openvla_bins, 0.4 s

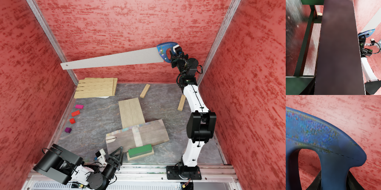R 186 -268 768, -34 -87 36, 90 -42 -15, 28. L -120 310 702, 44 -69 57, -3 -65 -76, 46. Camera 885, 0 -64 -77

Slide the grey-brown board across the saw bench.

128 128 128 128 128 128 1 128 128 128 127 127 127 134
